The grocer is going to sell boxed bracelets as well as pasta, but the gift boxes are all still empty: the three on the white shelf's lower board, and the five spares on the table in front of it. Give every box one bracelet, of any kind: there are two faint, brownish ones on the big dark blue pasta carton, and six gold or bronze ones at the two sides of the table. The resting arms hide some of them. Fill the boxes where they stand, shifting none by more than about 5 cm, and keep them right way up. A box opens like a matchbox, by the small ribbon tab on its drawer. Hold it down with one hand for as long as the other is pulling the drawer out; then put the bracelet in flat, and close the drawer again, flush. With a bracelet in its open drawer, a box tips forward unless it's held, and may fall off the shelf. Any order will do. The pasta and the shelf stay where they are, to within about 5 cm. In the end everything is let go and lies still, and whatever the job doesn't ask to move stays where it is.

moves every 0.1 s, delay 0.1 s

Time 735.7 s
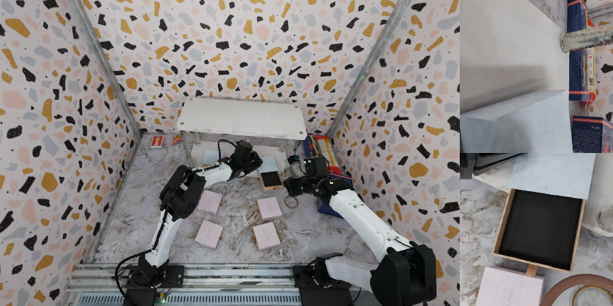C549 R560676362466578552591514539008 L543690399568551552559419502005

R478499523499499501493 L486549491490500510500
R483502519 L487550490490500510500
R485504515501500501493 L487549490490500510500
R488506513 L487549490490500510500
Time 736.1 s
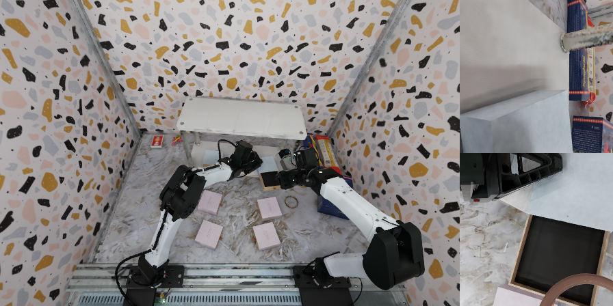C549 R553676367463579548589516542008 L543690399568551552559419502005

R490506513 L486550490490500510500
R490504513501501500493 L486549490490500510500
R491503513 L487550490490500510500
R491502513 L487550490490500510500
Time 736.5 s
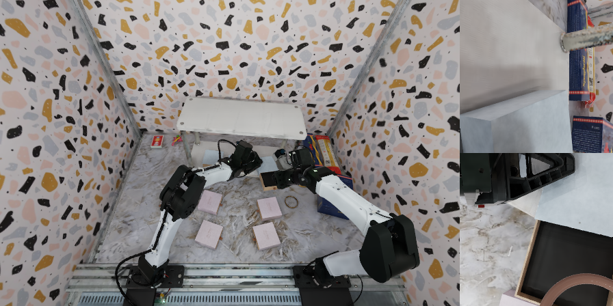C549 R550678369462580547589517543008 L543690399568551552559419502005

R492504512 L486549491490500510500
R494503510 L486550491490500510500
R497502509502502499493 L487549491490500510500
R498501509502502499493 L487549490490500510500
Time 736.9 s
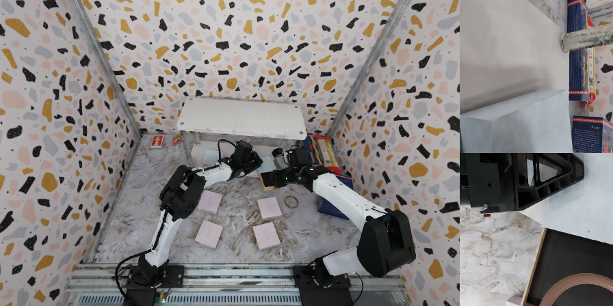C549 R548679370461580546588518544008 L543690399568551552559419502005

R499501509502502499493 L487550490490500510500
R499502508502502499493 L486549491490500510500
R499502507502502499493 L486549491490500510500
R499502507502502499493 L486549490490500510500
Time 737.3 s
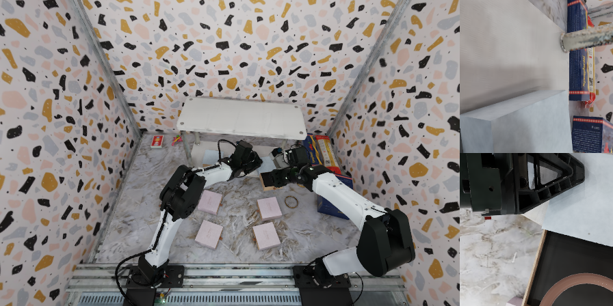C549 R548679370461580546588518544008 L543690399568551552559419502005

R500502507502502499493 L487549490490500510500
R500502507502502499493 L486550490490500510500
R500502507502502499493 L486550491490500510500
R500502507502502499493 L487549490490500510500
R500502507502502499493 L487550490490500510500
R500502506501502499493 L486549491490500510500
R500502504 L486549490490500510500
R500501502 L487550490490500510500
